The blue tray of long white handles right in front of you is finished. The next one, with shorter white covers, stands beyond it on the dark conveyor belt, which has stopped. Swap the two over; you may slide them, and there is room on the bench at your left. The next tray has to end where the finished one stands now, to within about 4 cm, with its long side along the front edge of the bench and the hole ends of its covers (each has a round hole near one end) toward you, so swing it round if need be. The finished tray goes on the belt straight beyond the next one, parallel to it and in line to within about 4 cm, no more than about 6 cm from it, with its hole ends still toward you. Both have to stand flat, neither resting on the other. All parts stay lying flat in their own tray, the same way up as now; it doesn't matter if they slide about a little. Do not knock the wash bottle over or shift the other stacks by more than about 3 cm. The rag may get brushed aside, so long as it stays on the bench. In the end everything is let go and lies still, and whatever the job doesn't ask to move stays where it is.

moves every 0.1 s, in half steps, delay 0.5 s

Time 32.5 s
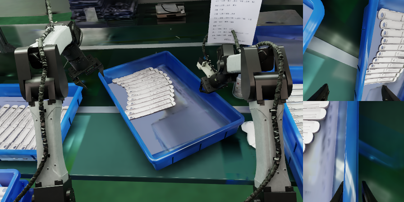C542 R545673452464579550587509548026 L436648443523595522581469549078

R456496491495484519490
R457496490496484518490
R457496490496484518490
R457496490498486517490
R457496490499486519490
R457496490499486519490
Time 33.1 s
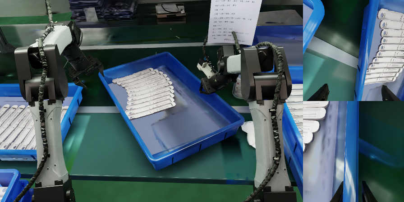C542 R545673452464579549587510548026 L436648443523595522581469549078

R458496491499486519490
R474494494500490512531 L498504517507500505500
R490492499500496504531 L497510536515498510500
R494490497499498503526 L500522569527498515500
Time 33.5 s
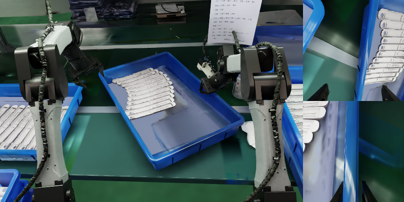C542 R545673452464580548587511548026 L436648443523595522581469549078

R521494500500508491500 L502536593534496520500
R531478489500508491500 L511558600531496519500
R539462480500508491500 L515572600529494518500
R554430458500508491500 L511568576520494511500
R569398435498510492500 L503554558516494507500
